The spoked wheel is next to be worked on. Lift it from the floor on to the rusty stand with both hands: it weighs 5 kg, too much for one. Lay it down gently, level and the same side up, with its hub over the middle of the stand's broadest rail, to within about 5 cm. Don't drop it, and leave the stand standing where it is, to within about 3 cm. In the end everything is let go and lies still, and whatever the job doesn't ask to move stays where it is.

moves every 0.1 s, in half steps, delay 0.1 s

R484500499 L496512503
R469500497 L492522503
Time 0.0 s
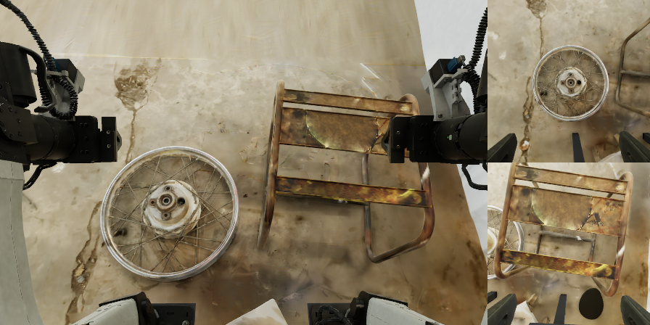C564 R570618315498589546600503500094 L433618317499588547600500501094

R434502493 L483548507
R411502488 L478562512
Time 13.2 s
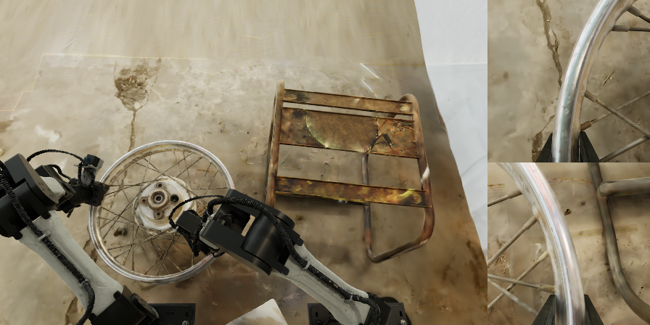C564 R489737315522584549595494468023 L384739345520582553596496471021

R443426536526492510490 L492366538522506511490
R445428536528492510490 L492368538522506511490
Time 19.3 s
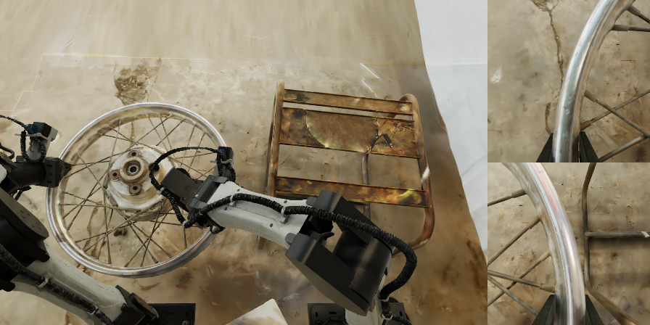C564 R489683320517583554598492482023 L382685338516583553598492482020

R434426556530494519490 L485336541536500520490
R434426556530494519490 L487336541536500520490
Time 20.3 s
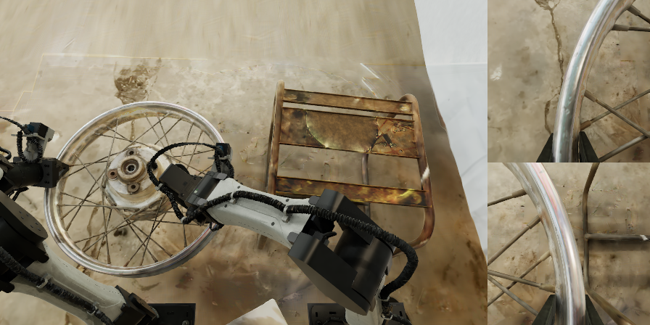C564 R489681321516583554598490485023 L381685337516583553598491484020

R443440546528498522490 L491338546538504522490
R443436546530498521490 L491334546536504522490
R445432548530498521490 L491328546538504522490
R445426548528498522490 L491322546538504522490
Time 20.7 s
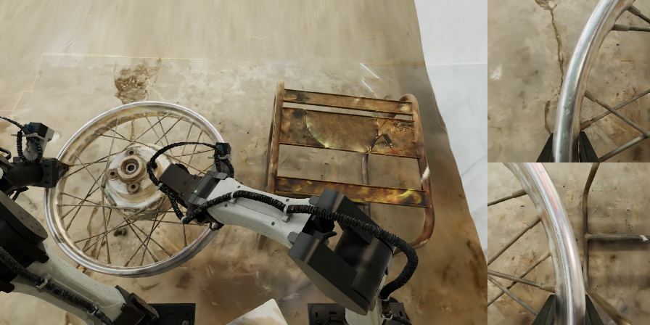C564 R489681321516583554598490485023 L381684337516583553598491484020

R445420548528498522490 L493314544538502522490
R447414547528498520490 L495310543536502522490
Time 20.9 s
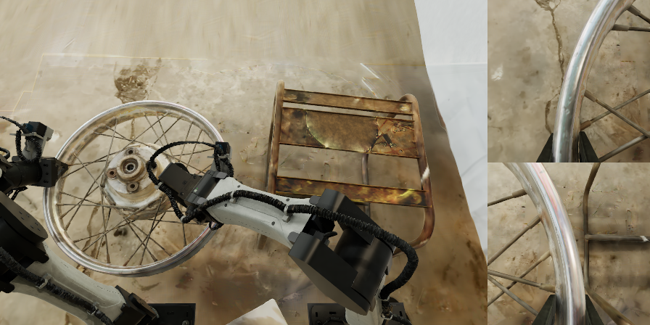C564 R488680321516582554598490485023 L381684337516583553598491485020

R449410547528498522490 L497304543536502522490
R453408544528498522490 L501302542536502522490
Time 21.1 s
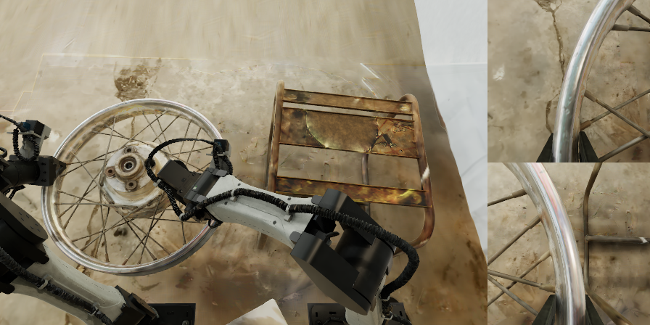C564 R488678322516582554599490486023 L380682337516583553598491485020

R455406544528498522490 L503300540536502522490
R459406543528498520490 L507302539536502522490
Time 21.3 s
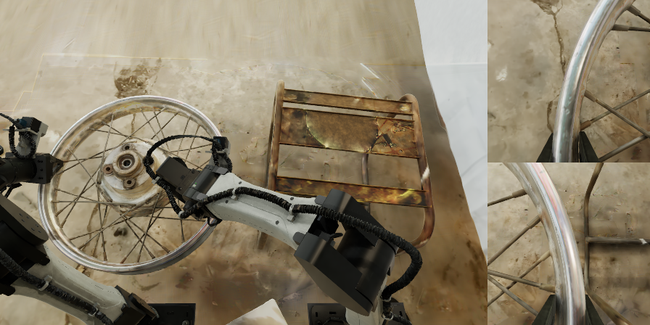C564 R488676323515582555599491486023 L380679337515583554599492485020

R461406545528498520490 L509304539536502520490
R461408545528498520490 L511304539536502520490
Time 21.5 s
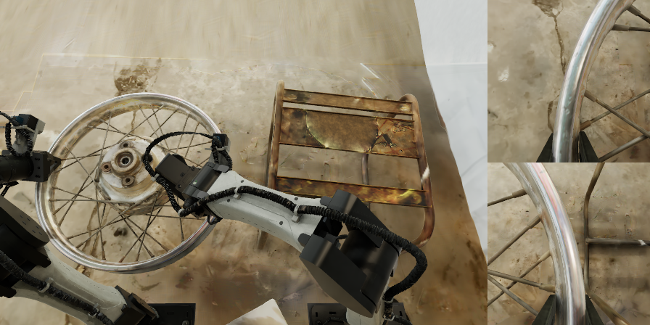C564 R488674323515582555599491486023 L380676337515583554599492486020

R463408545526498520490 L512304538536502520490
R465406546526498520490 L515302540536502520490
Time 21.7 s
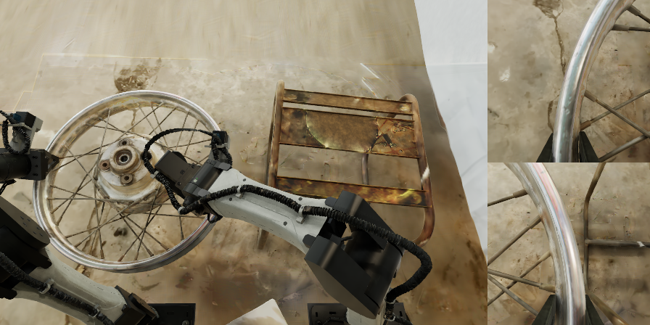C564 R488671323515582555599491487023 L380674337515583554599492486020

R469406546526498520490 L519300539536502522490
R471406545526500520490 L521298539536502522490
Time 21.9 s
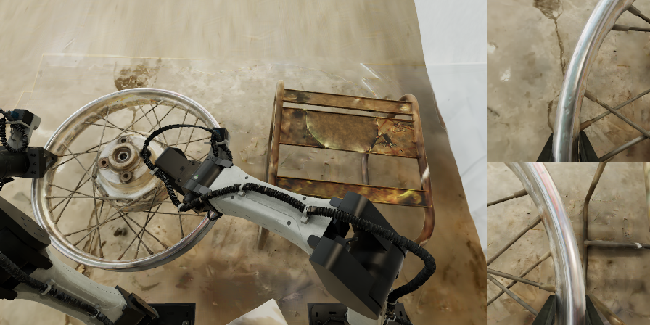C564 R488669324514582556599491488023 L380672337515583554599491486020

R473406545526500520490 L523296539536502522490
R473406545526500522490 L522296537538502522490
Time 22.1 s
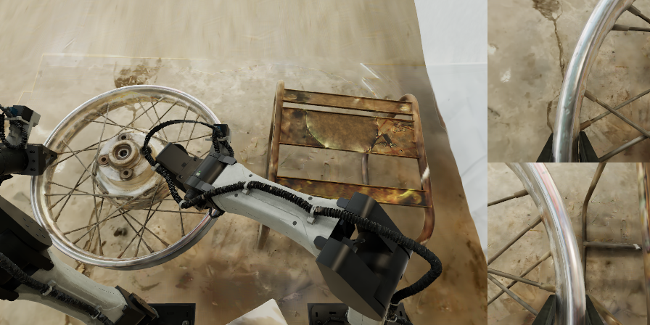C564 R489666324514582556599491488023 L381669338515583553599491486020

R475408545526500522490 L524296536538502522490
R477408546526500522490 L526296536538500522490
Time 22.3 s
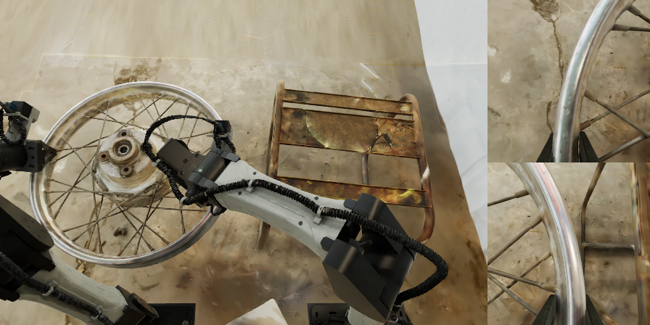C564 R490664325514582556599491488023 L382667339515583553599491486020

R479408546526500522490 L530296536538500522490
R482408548526500522490 L533296537538500522490
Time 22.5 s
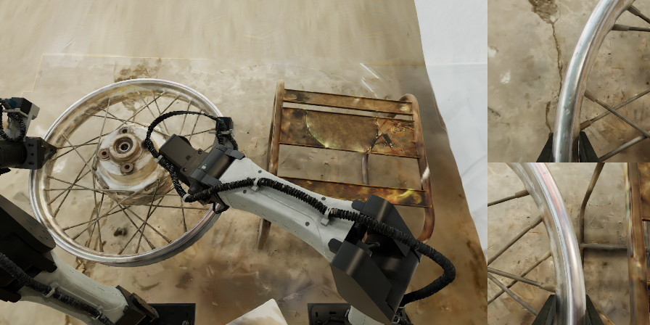C564 R491662325514582556599491489023 L383664339515584553599491486020

R486408549526500522490 L536294536540500522490
R488406551526500522490 L538294536540500522490
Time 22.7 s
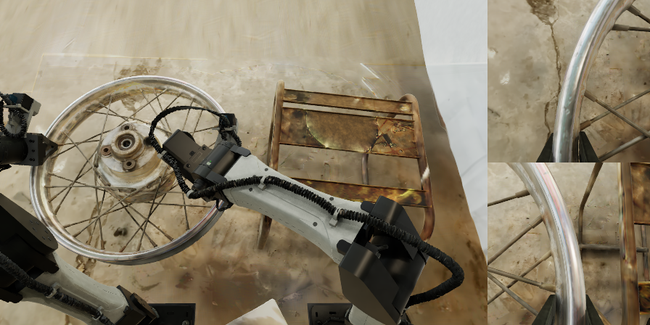C564 R493659326514582556599491489023 L385662340515584552599491486020

R494406552526500522490 L544296535540500524490
R498408551526500522490 L548298535540500524490
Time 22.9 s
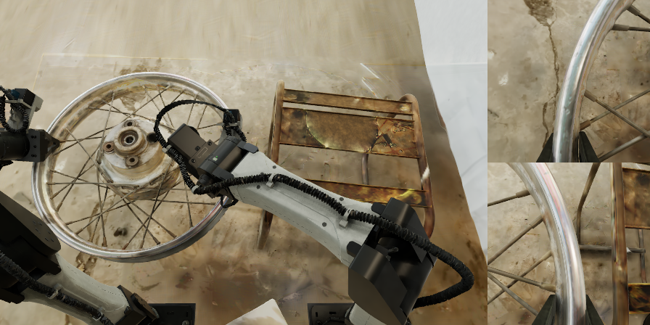C564 R495657326514582556599491489023 L388660341516584552599491485020

R503410552528500522490 L555302536542498523490
R507412554528500522490 L557304535542498523490
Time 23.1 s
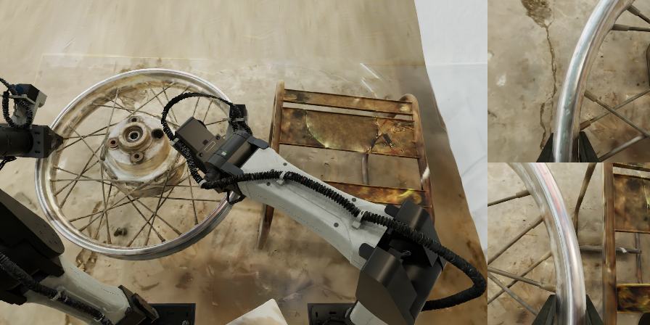C564 R499654327514582555599490489023 L391657342516584551598490485020

R512418557528500524490 L561312536543498525490
R515426556528498524490 L565320536543498525490
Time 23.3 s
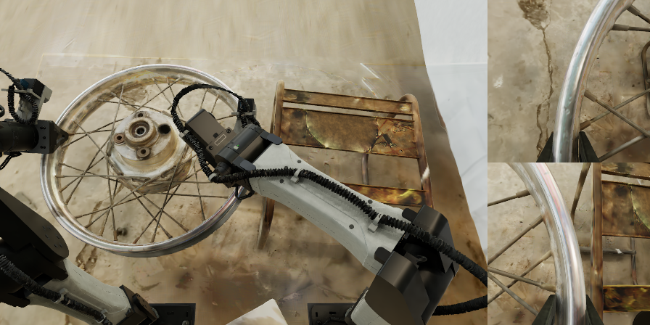C564 R503651328515582555599490488023 L395655343516584552598490485020

R520438558528498524490 L569334535543496525490
R522448557526498524490 L571348535541496526490
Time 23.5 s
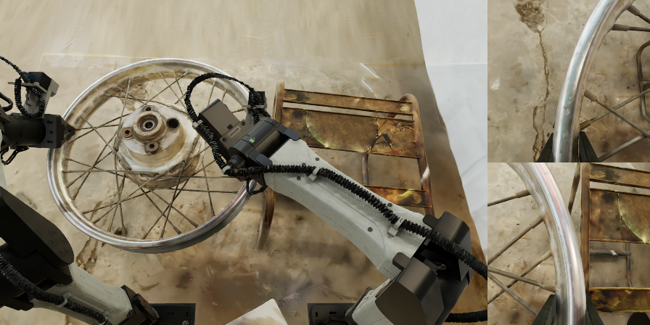C564 R508647329515582555599490488023 L401651344517584552598490485020

R524458561526496524490 L572366533541494526490
R523466567526494524490 L570380533541494526490
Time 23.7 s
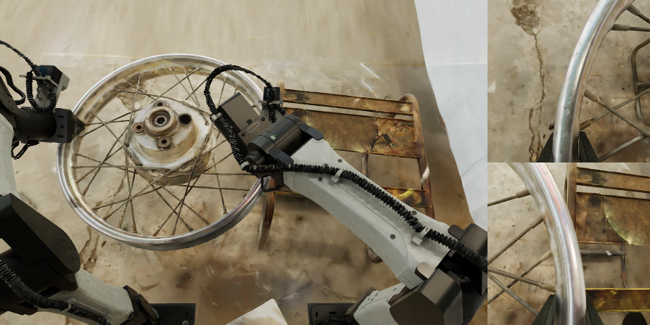C564 R515645329516582555599490487023 L408649345517584551598490484020

R524470573529494526490 L571386537543492525490
R522466584533494525490 L570386545547492527490
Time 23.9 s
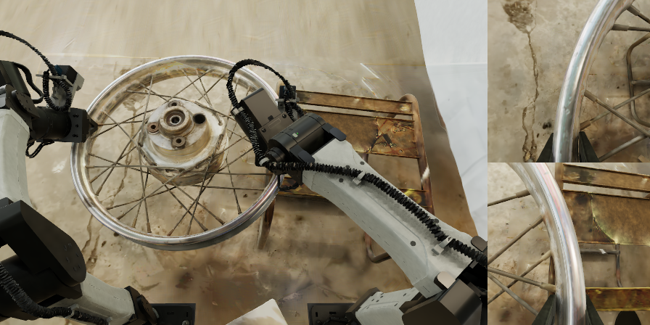C564 R522646329516584552599489487023 L415650345517585549598489484020

R524460597539492526490 L570378553553490528490
R524452608543492527490 L569370560558488529490
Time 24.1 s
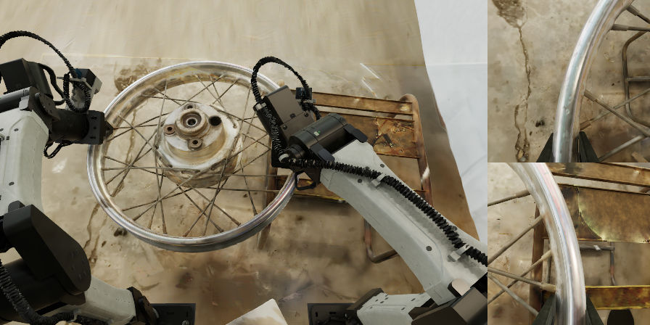C564 R530647328517585549598488487023 L423653344518587546598488484020

R526446617550490530490 L570360567562488530490
R525438626554488530490 L569356572566486530490
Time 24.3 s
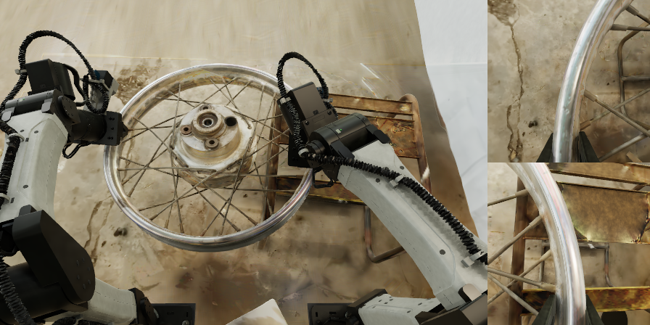C564 R538648329517587547598488487023 L431654345518588545598488483020

R524432632558486529490 L569352576568484529490
R523426640561484528490 L568348578569482527490
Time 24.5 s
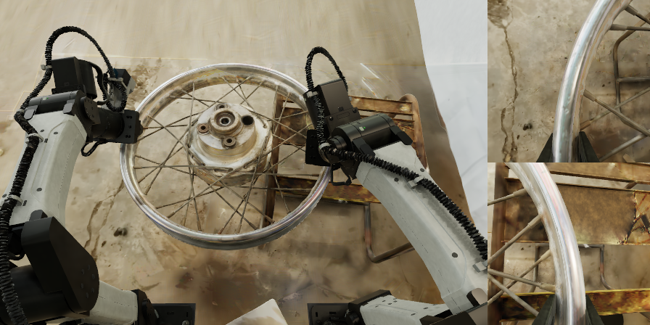C564 R546649329517587545598488486023 L439654346518587545598489482020

R522420646565482528490 L566344580571480527490
R524412654569478527490 L564340583573480526490
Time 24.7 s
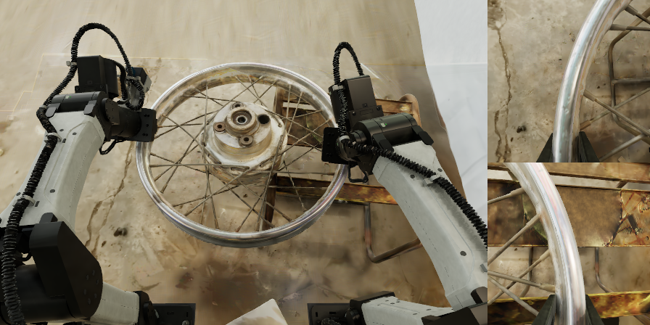C564 R554650330517588544598489484023 L447654347517588545598490482020

R525406660573476524490 L565338586575478524490
R526400668577474524490 L568334590577478522490
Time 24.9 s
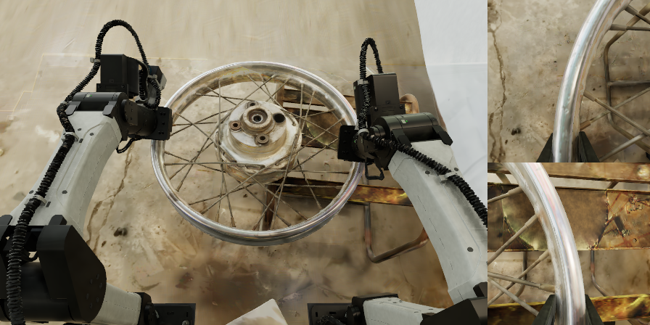C564 R562650331517589542598489483024 L455654348517587546598490482020

R527396676579472523490 L569332596577478522490
R527392686583470521490 L570330602579476521490
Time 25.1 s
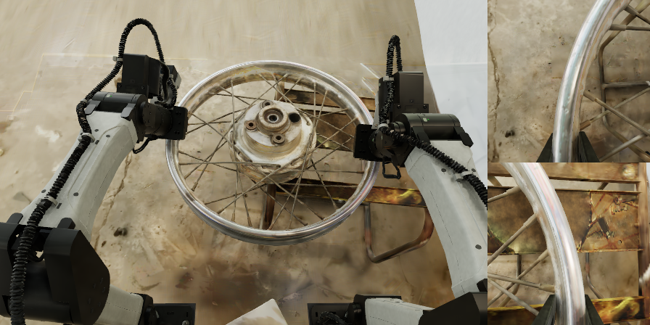C564 R570650331517589542598490482024 L462654348517587546598491482020

R531388698585468520490 L571328610581474521490
R535384709588466518490 L575328619580474519490
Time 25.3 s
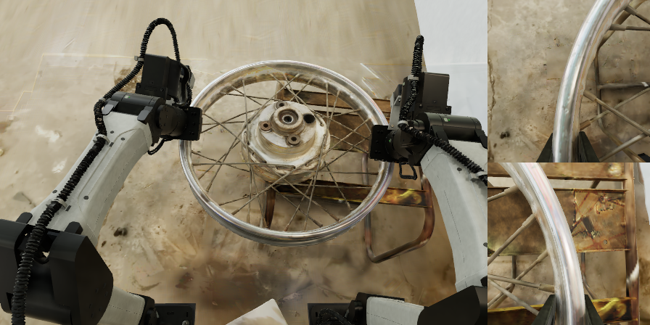C564 R577651330516590541598491481024 L469653347515587547598492482020

R540376716589464513490 L582330624580474515490
R546366717593464511490 L585330624579474513490
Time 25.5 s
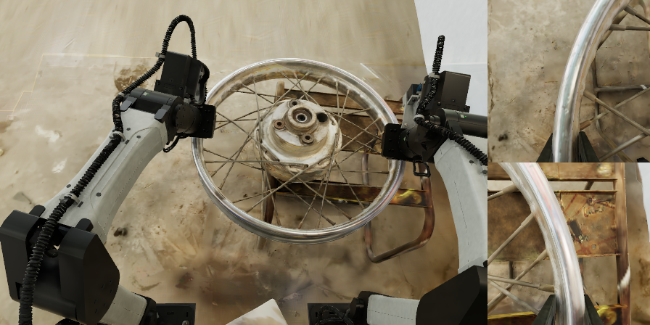C564 R584652332515590540598493480023 L476652349514586548598494482020

R546360713593462511490 L585328618579472511490
R543358708593462509490 L581326610579472511490
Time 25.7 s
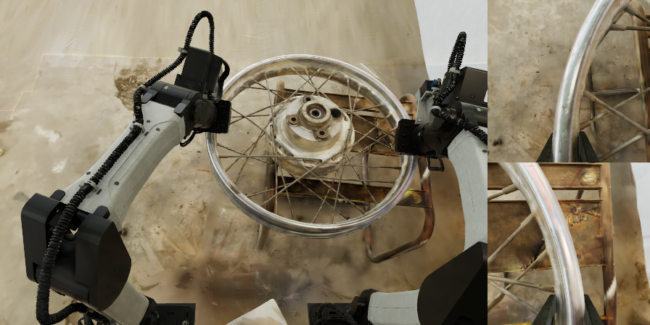C564 R591653335515590541598493480023 L484652352514586549598495481020

R538360703593462509490 L574328603579470509490
R531364698590462507490 L567332598577470510490
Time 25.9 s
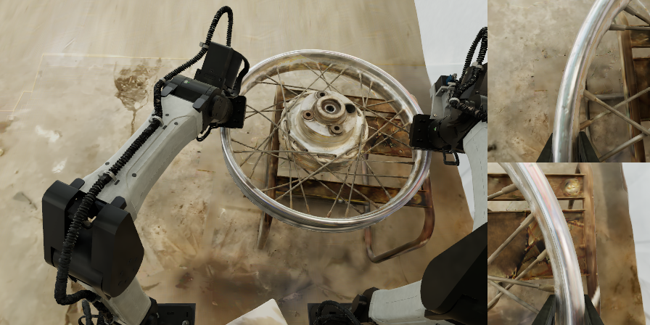C564 R599652338515590542598493480023 L491652355514585550598495481020

R524366691590462507490 L558336592575470510490
R519368687588462508490 L553338588575470510490
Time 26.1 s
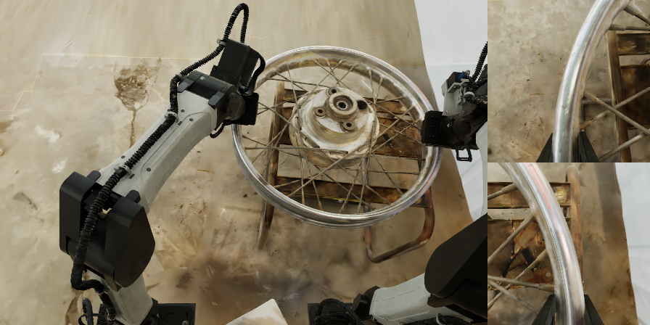C564 R605652340515589543598494480023 L497651357514585551598495481020

R512368682588462508490 L546338584573470510490
R506366681588462508490 L542338580573470510490
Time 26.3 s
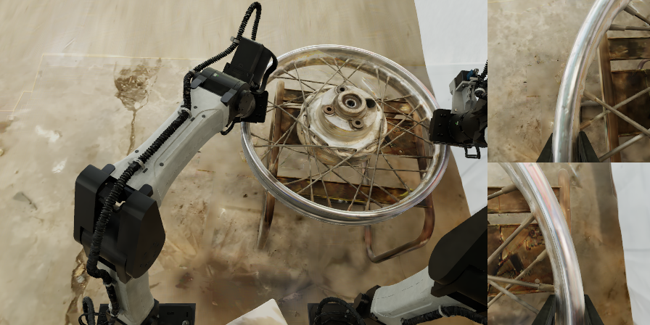C564 R609653341514589542598494480023 L502652358514585551598496481020

R497368677588462508490 L534340580573470510490
R491368676588462506490 L525342575574470508490
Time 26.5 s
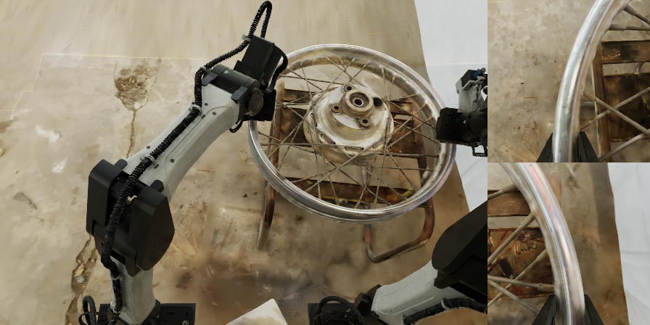C564 R613653342514590542598494480023 L506652360514585551598496481020

R480370674588462506490 L514346571574470508490
R474372671588462506490 L508346570574470508490
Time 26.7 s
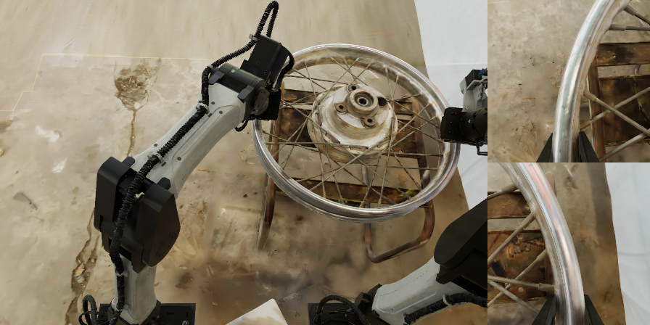C564 R615654342514590542598494480023 L508653360514585551598496481020

R470368671590462505490 L504342572574470508490
R470366671590462505490 L504340572574470508490
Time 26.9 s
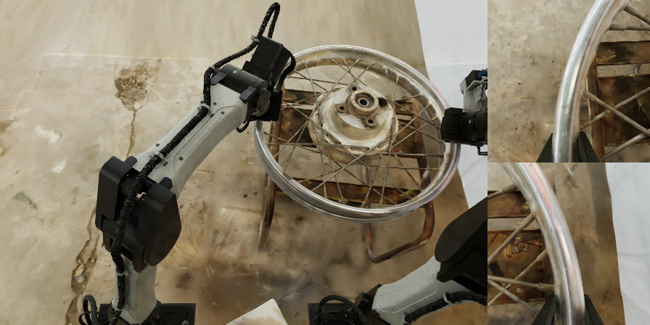C564 R616655342514590542598494480023 L508653360513585551598496481020

R469366669590462505490 L504340572574470508490
R469364669590462507490 L504340572574470508490
R468364672590462507490 L502338573574470508490
R468362672590462507490 L502338573576470508490
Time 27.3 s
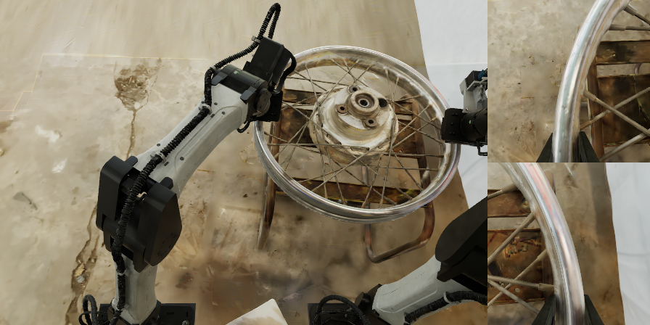C564 R616655342514590542598494480023 L508654360513585551598496481020

R466362672590462507490 L500338573576470508490
R466360672590462507490 L500336573576470508490
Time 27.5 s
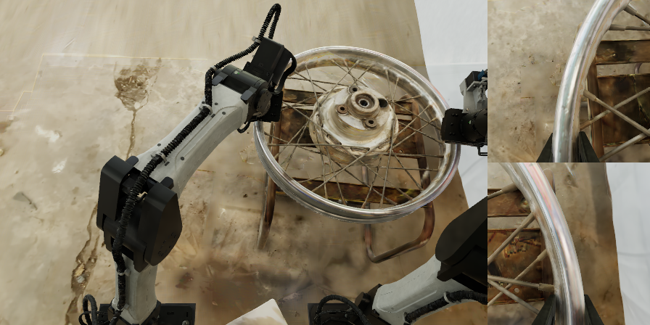C564 R616655342514590541598494480023 L508654360513585550598496481020

R466360672592462505490 L500336573576472508490
R468360672592464505490 L500336573576472508490
R468362672592464505490 L502338575576472508490
R468362674592462505490 L503340577576472508490
R471364679592462505490 L505344580576470508490
R474366683594462505490 L506346586578470507490
R477368688596462504490 L509350590580470507490
R477366692598464504490 L512350595582472507490
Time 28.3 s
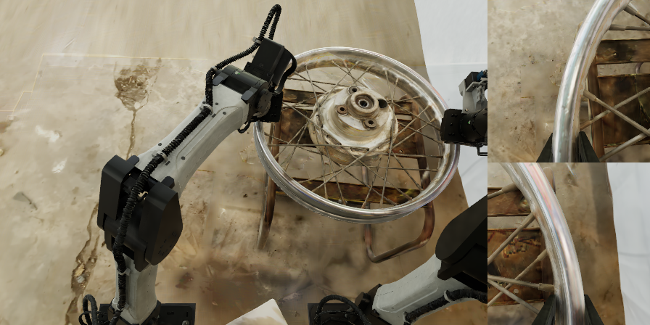C564 R616656343513590541598495480023 L508655360513586550598496481020

R480360698600464504490 L512348599584472506490
R483356700602464503490 L515346603586472506490
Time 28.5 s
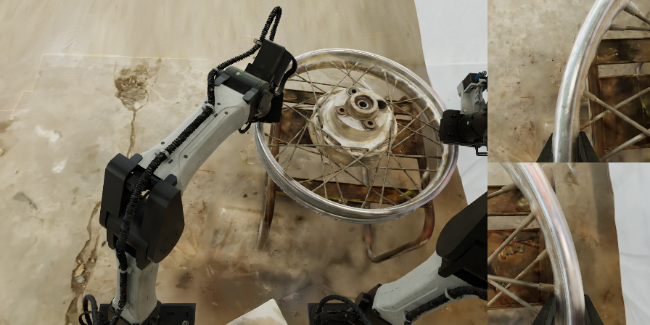C564 R616658343513591540598495481023 L509656360513586550598496481020

R480354698602464503490 L513344601586470506490
R480352698602464503490 L513342601586470506490
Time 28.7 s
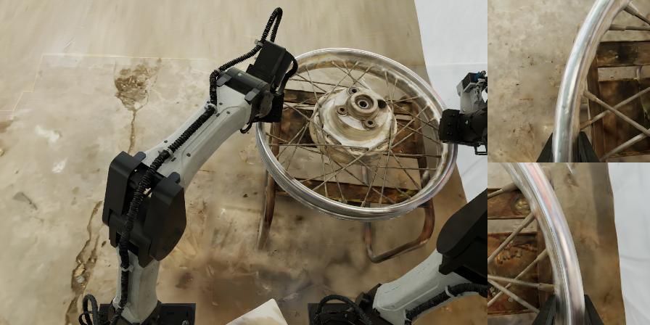C564 R617659345513590541598495481023 L510657362513585551598496481020

R477350692602464503490 L510340596584470506490
R475346691602464503490 L508336594584470506490
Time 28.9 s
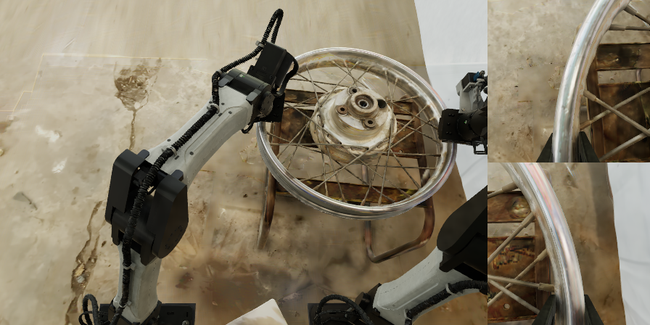C564 R618660346513590542598494481023 L510659363513585551598496481020

R474346687602464503490 L505334590584470506490
R472348685600464504490 L504336586582470507490
